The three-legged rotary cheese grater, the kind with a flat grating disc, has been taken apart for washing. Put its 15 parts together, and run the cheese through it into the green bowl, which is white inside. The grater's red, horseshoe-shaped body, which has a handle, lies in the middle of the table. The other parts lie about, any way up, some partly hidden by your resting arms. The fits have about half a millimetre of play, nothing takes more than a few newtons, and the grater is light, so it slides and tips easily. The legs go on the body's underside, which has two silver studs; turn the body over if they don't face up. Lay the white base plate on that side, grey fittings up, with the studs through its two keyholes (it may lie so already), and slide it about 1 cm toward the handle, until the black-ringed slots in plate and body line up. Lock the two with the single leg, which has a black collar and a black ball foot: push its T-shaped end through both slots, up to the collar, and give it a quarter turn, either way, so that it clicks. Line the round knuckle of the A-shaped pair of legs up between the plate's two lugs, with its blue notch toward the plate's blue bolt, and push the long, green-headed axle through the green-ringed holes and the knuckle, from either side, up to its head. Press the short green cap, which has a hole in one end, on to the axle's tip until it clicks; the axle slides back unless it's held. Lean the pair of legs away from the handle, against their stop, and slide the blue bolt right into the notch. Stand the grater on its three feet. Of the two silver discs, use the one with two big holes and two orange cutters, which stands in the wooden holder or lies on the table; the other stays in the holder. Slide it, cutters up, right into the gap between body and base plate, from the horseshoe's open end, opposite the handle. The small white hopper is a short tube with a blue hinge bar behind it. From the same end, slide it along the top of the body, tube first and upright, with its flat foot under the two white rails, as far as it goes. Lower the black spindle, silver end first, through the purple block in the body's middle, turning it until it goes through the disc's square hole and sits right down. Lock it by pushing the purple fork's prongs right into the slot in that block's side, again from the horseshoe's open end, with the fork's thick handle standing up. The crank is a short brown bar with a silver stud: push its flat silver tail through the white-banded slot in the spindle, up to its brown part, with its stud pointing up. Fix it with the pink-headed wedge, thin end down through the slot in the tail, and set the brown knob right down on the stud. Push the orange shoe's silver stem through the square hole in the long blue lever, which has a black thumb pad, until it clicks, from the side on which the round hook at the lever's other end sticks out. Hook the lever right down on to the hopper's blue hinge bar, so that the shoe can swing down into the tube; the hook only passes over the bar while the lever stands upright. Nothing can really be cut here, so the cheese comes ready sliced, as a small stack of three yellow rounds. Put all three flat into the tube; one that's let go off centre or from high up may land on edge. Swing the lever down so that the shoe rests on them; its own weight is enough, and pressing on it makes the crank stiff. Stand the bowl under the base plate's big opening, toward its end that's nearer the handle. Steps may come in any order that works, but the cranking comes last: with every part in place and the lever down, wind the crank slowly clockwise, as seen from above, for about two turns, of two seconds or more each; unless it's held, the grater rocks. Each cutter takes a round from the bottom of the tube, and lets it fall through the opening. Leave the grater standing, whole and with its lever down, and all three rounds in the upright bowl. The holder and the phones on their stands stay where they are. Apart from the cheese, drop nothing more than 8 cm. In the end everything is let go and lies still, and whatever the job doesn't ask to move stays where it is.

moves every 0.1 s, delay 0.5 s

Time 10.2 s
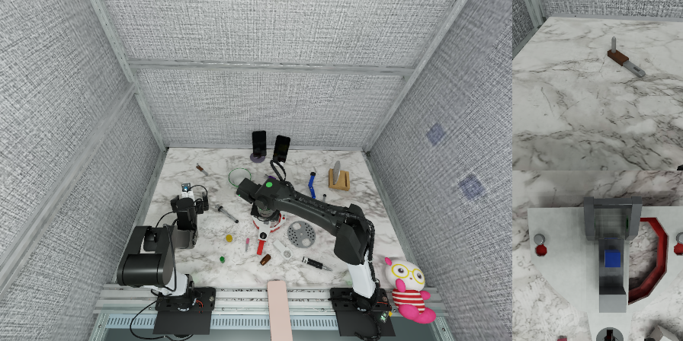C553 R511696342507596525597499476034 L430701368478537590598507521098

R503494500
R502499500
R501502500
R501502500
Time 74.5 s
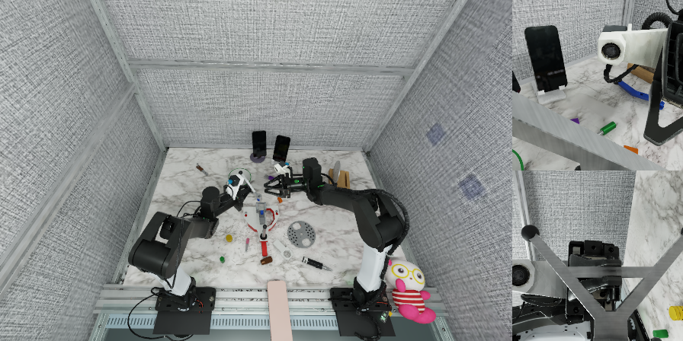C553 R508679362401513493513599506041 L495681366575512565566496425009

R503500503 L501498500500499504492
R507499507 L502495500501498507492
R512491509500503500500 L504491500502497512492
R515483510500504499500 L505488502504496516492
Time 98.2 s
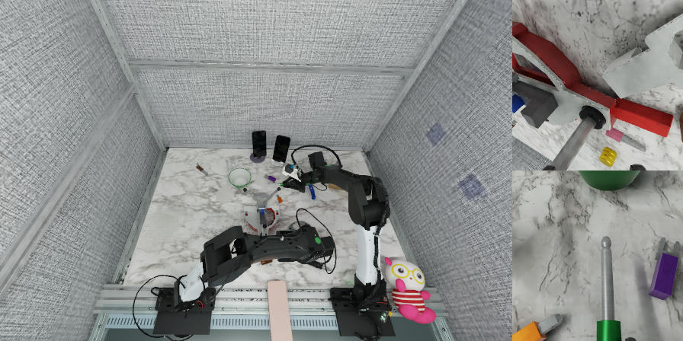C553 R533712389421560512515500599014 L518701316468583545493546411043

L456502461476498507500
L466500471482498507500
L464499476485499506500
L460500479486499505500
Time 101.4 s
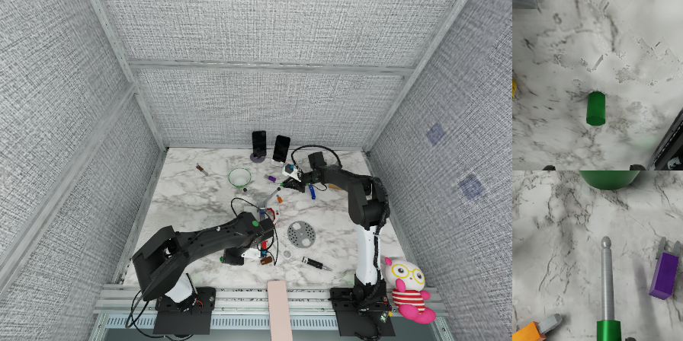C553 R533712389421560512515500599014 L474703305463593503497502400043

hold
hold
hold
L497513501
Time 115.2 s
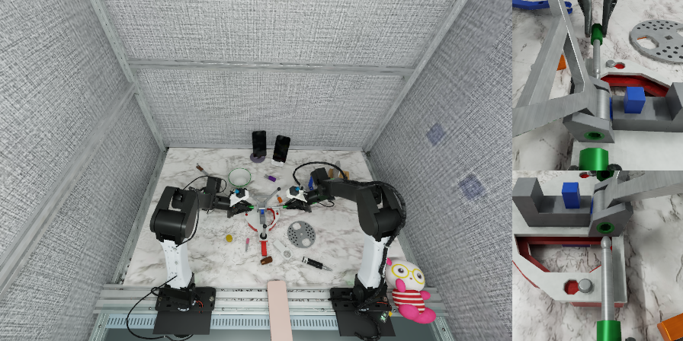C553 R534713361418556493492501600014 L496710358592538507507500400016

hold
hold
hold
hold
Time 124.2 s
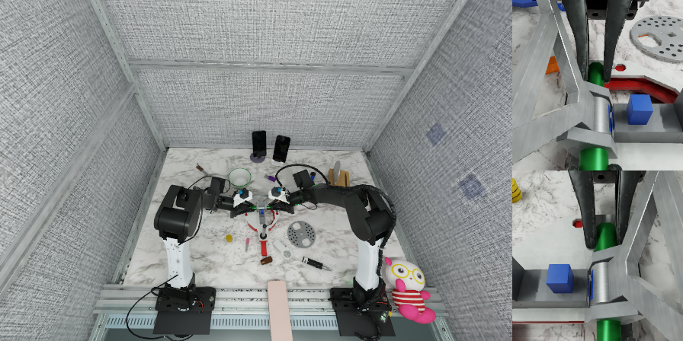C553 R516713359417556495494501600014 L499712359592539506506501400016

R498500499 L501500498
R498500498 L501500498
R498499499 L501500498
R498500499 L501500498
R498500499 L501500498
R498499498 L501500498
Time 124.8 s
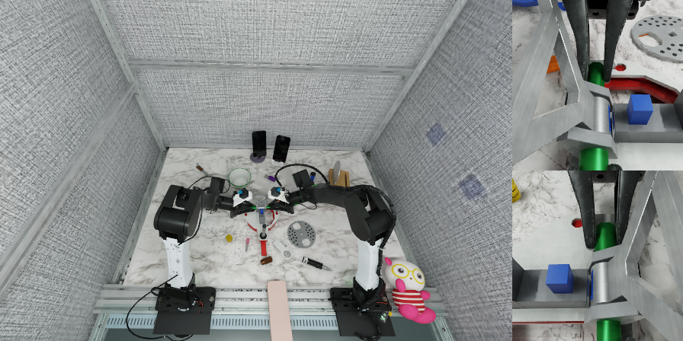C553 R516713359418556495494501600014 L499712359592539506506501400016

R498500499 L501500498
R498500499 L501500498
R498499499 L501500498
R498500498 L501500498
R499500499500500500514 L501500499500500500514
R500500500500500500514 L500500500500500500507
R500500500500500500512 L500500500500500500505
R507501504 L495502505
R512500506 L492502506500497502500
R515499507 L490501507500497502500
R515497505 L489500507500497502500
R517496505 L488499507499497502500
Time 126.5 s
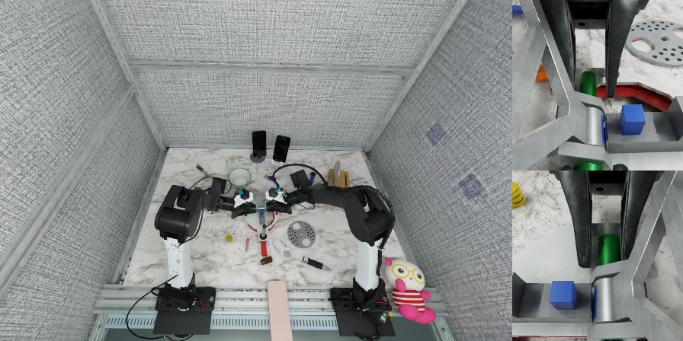C553 R514712359418556494492500600026 L500711357593537503503501400023

R525481501 L485493509501496503500
R528477500 L485492510501496503500
R529474500 L485491510502496503500
R523478498 L486491511502496503500
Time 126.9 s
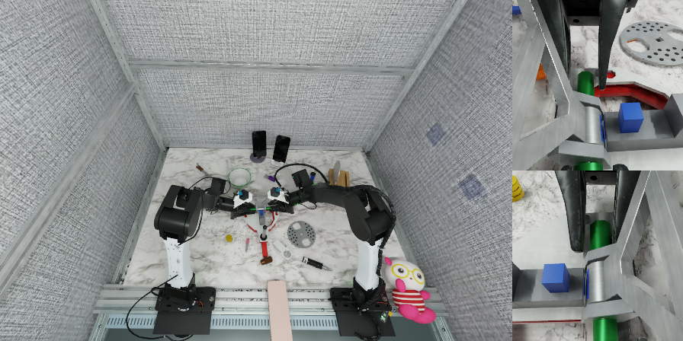C553 R516713359418557494493501600026 L500711356593537502502500400023

R516484497 L484489511503496503500
R511489495 L482486511503496503500
R509490496 L480484511503496503500
R509489497 L480484512503496503500
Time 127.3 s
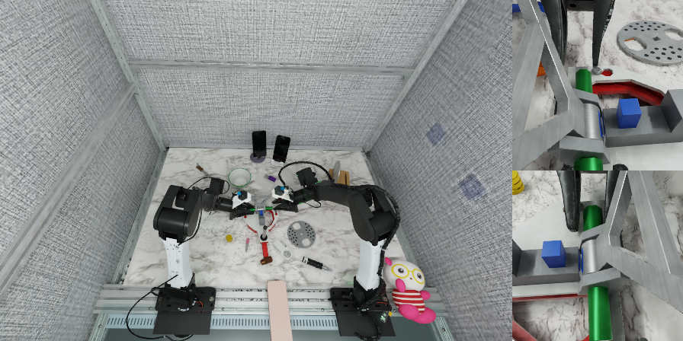C553 R521710360419558495494501600026 L498711356593537502502498400023

R509489498 L481486511503497503500
R508490499 L482487510503497503500
R505493499 L482488509503497503500
R502498498 L482487509503496503500
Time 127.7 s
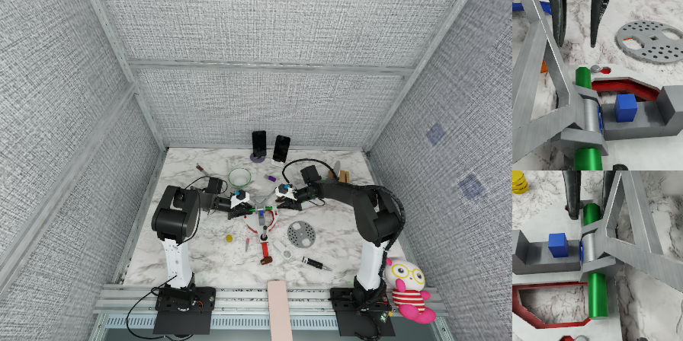C553 R523708360419558494493501600026 L496710356593537502503498400023

R500501498 L483487510503496503500
R500502499 L486489510503497503500
L488491510503497503500
L489493510503497503500
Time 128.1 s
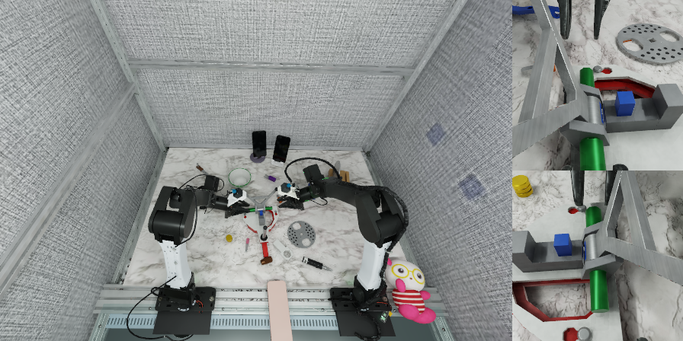C553 R525705360418556495494500600026 L493708356593537502503498400023

L489494510502496503500
L489494510502496503500
L490494509503497503500
L494496506502498503500
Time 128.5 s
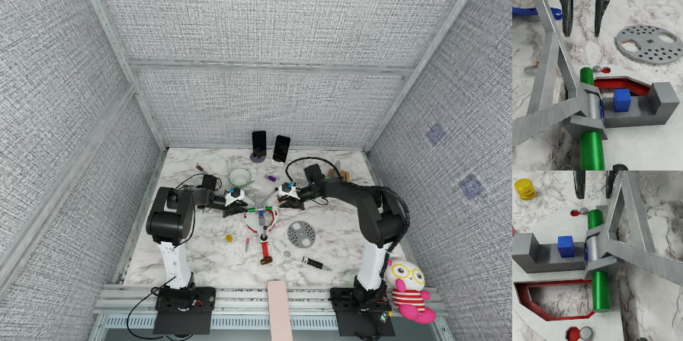C553 R525705360417556494493501600026 L492706356593536502503498400023

L497501503501499503500
L498504501500499503500
L499505501
L499503501
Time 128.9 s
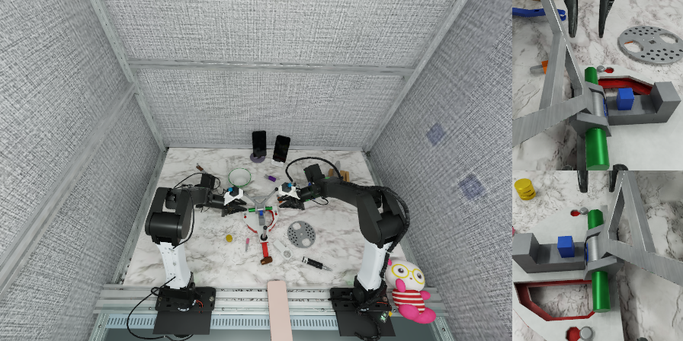C553 R525705360417556494493501600026 L490704357593536504505499400023

L500502500
hold
hold
hold
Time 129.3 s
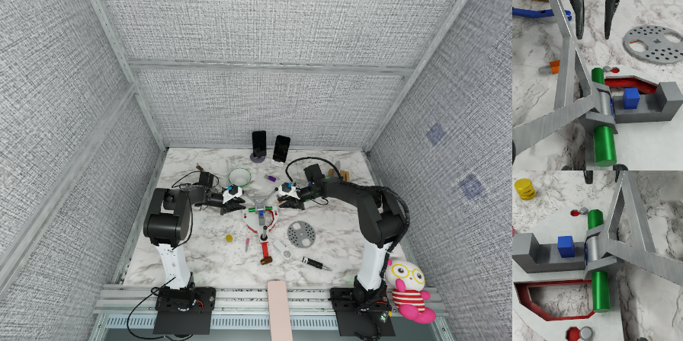C553 R525705360417556494493501600026 L489704358592538505505501400023

R503498498500501499475 L486500504500496500500
R506495496501501497475 L472501509500491500500
R507493492501501495490 L460501513500487500500
R507489491502501493500 L456501512500487500500
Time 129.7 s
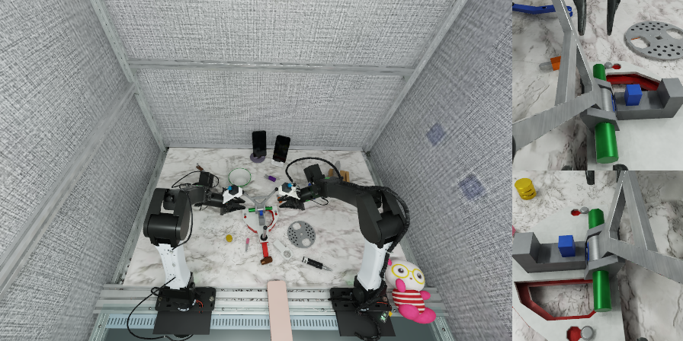C553 R525705360418556494493501600026 L489704358592539505506501400023

R507490488502501491500 L458501511500488500500
R505496490501501491500 L472501506500492500500
R505498489501501490500 L473501505499492499500
R504500487501501488500 L470501506499491499500
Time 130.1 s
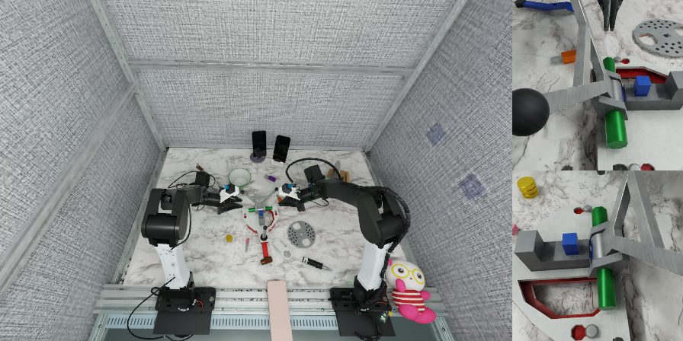C553 R526705359418557494494501600000 L482704361591539513514501401023

R504498485501501487500 L463501508499489499500
R504497489501501489500 L470501506499491499500
R503498491501502489500 L471501506499491499500
R503500491501502487500 L469501508499491499500
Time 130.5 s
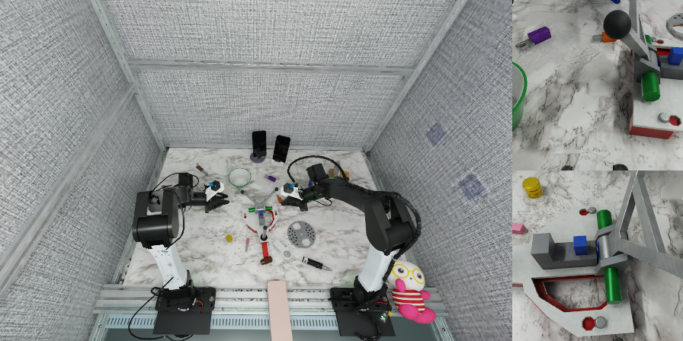C553 R528701357421561497495499600000 L469704365588539525527501404023

R502499489501502486500 L463502511499489499500
R502499491501502488500 L469502510499491500500
R501497492502503485500 L484502506499495499500
R500496493502504482500 L497504502
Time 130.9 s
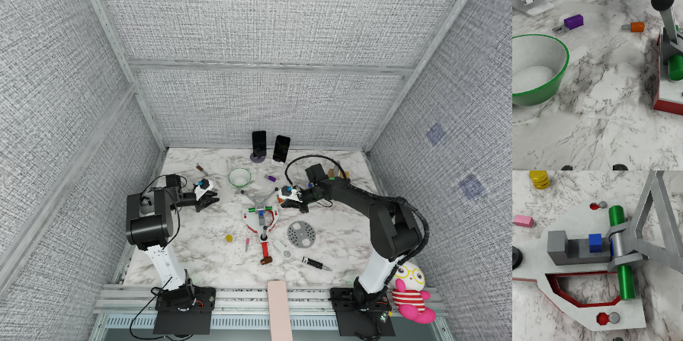C553 R528699353426567498494497600000 L457704368585539536539501408023

R496494493503504480500 L502505501
R494491497505505479500 L502505501
R495492500505506479500 L502505501
R496494501505506479500 L502505501
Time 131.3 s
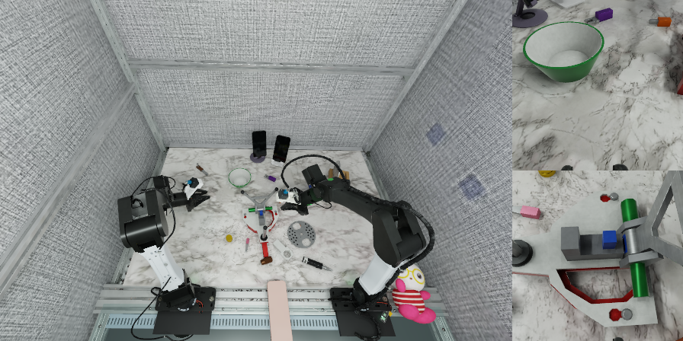C553 R527699350433574499493496600000 L447703370580539545548503412023

R497496503505506479500 L502505500
R497500505504506479500 L502505500
R497505506503506479500 L502503500
R497508506503506479500
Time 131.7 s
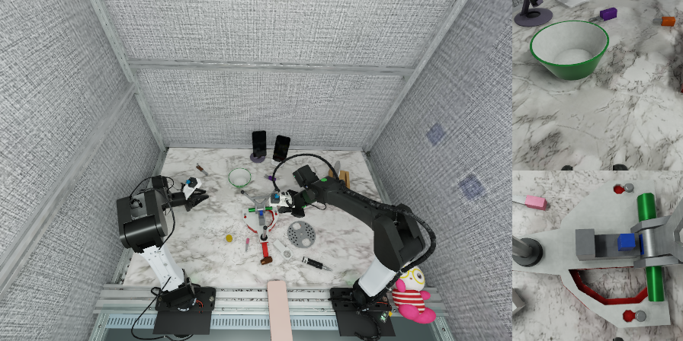C553 R523698346446584501492494599000 L447703370580539545548503412023

R496508506503506480500
R495506508503506481500
R494506510503506482500
R495507511503505483500
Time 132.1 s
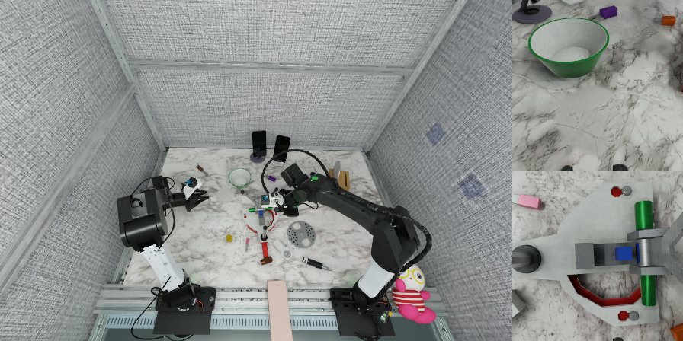C553 R519694346460591507492489599000 L447705370580539545548501412023

R495508510503505484500
R496507509503504484500
R496507509503504486500
R497507509503503487500
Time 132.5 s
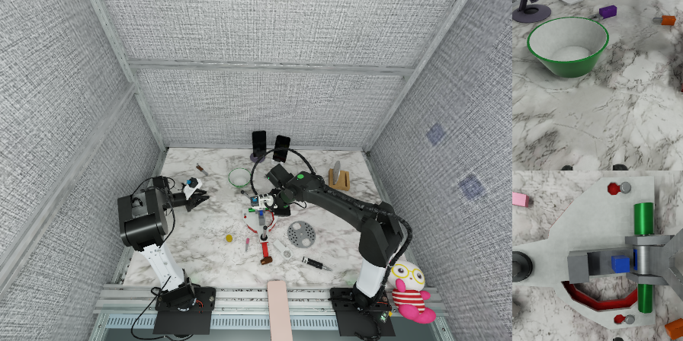C553 R514695347473596510493487599000 L447705371580539545548501412023

R499507507503503488500
R499508506502503488500
R498510503502503489500
R498511501502502489500
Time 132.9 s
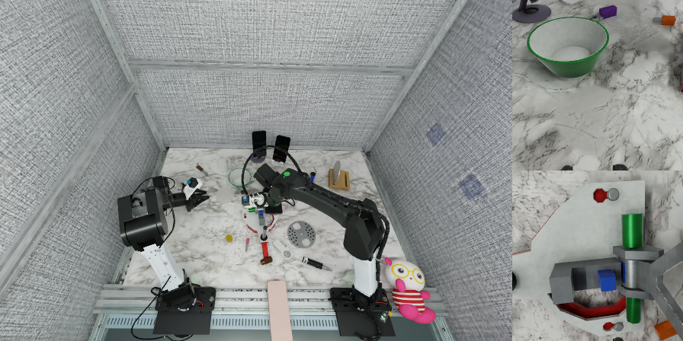C553 R510696349484598513493485599000 L447705371580539545548501412023

R501511500502502491500
R503509499502502492500
R504509499503502494500
R504508500503502495500
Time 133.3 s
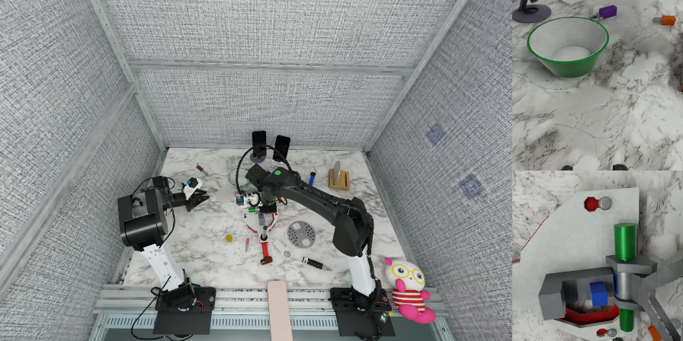C553 R507698350490598514493485599000 L447705371580539545548501412023

R504510498502501495500
R503508498503501496500
R503506499503501496500
R503503500503501496500
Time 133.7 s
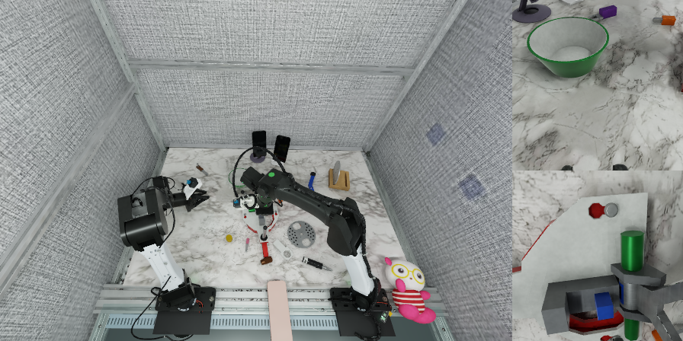C553 R506700349494599515494485599000 L447705371580539545548501412023

R502499503504501497500
R502498504504501497500
R502498504504501497500
R503498504504501497500
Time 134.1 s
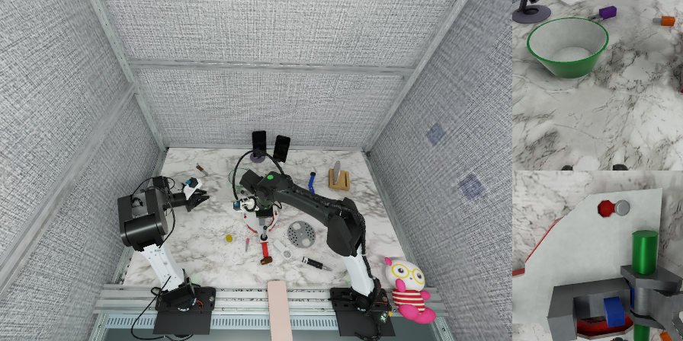C553 R507703347496599513493487599000 L447705370581539545548501412023

R502498503503500498500
R502499502
R501499501
hold
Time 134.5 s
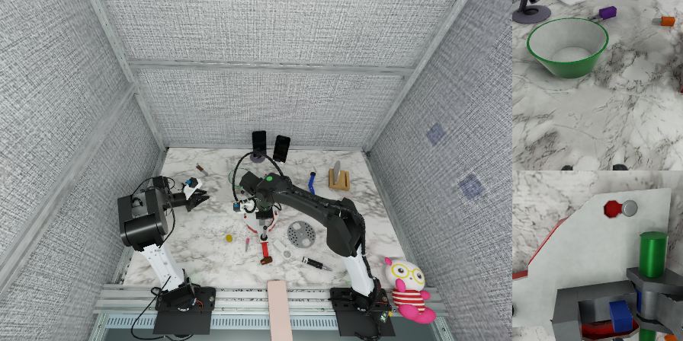C553 R507703347496599514494486599000 L447705370581539545548501412023

hold
hold
R499503499
R499506498500498500500
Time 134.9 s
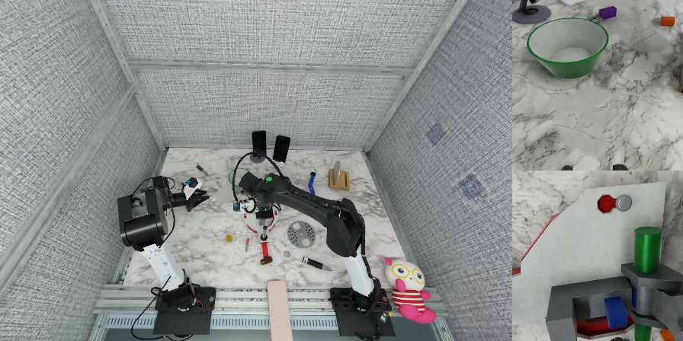C553 R507703348498599516494483598000 L447705370581539545548501412023

R499511496500497500500
R499513495500495500500
R498512496500495501500
R496508498501495502500
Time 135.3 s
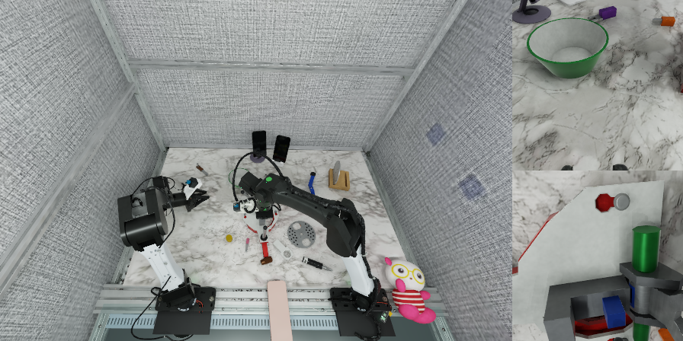C553 R507703348498599517494483598000 L447705370581539545548501412023

R496503501501496502500
R496500501501497502500
R497499502501498502500
R499500502
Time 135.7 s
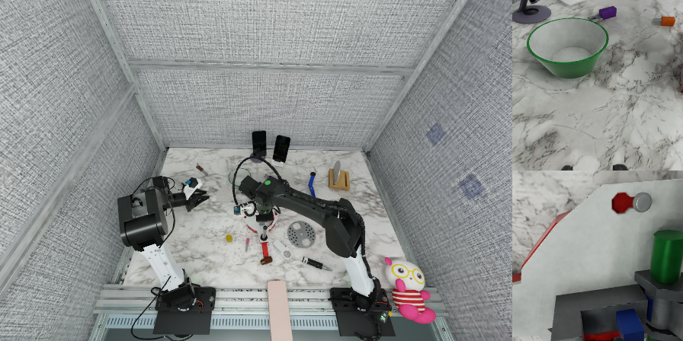C553 R508708346500599515491485598000 L447705370581539545548501412023

R500500503
R501499504
R500499506
R499499507
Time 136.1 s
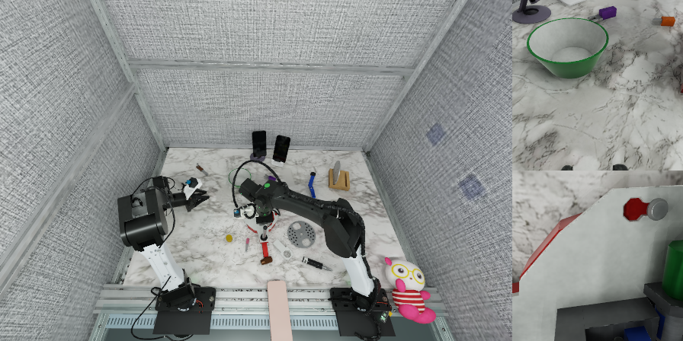C553 R507710346499599516490483598000 L447705370581539545548501412023

R499499509
R499499510
R500501511
R502504511
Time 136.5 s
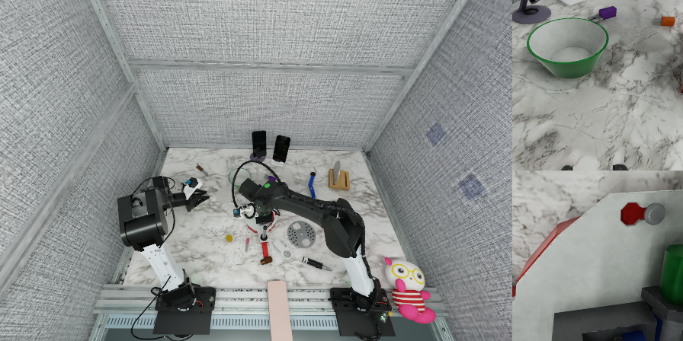C553 R507710347498599517489483598000 L447705370581539545548501412023

R502506509
R503508507
R503509505497500498500
R503508505
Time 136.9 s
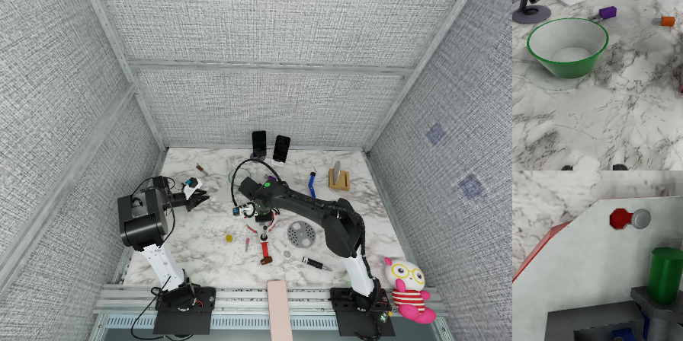C553 R506708348496598518488481598000 L447705370581539545548501412023

R503508504
R503508505
R502507504
R501505504
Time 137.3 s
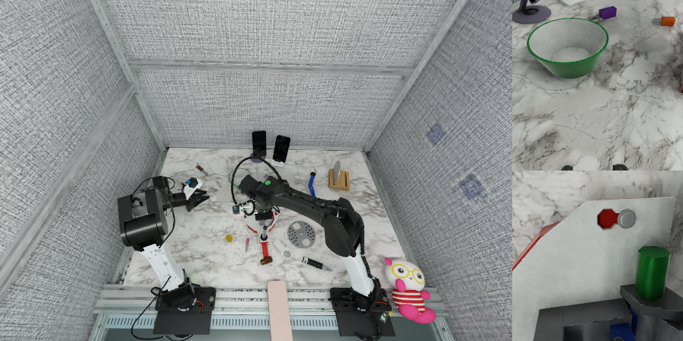C553 R506708349496598518488481598000 L447705370581539545548501412023

R500501503
R499499502
R499499502
R499499502
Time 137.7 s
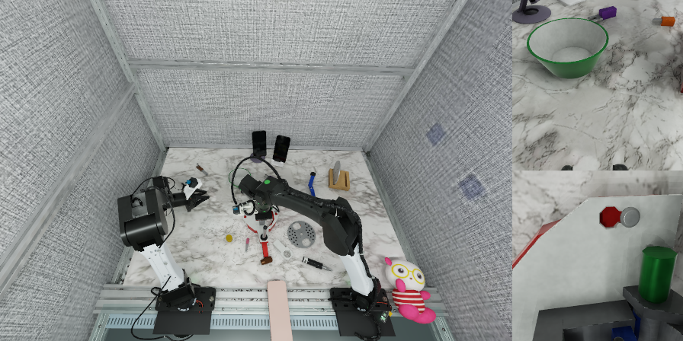C553 R506710350498599516488484598000 L447705370581539545548501412023

R499499502
R499499502
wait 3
R499499497
R498499494502499500500
R499492493
R499485491
R502477492
R504470494
R511463498500500502500
R517459502500500504500
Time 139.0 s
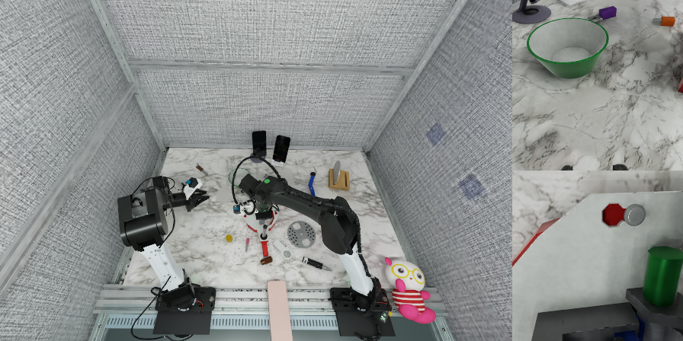C553 R507710350498599516488484598000 L447705370581539545548501412023

R519459499498499508500
R518462494496498512500
R514465484493496515500
R510470476490495518500
